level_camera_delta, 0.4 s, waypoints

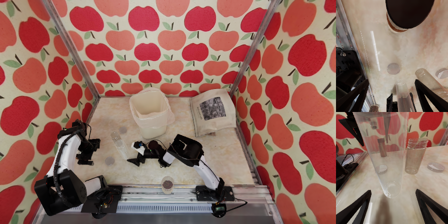R -219 834 357, -97 21 11, 12 7 99, 93. L -407 763 312, 0 100 2, 2 -2 100, 94. Camera 877, 1 77 64, 100 -1 0

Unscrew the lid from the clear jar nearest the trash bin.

R533411484450521491501 L540458562542557508499
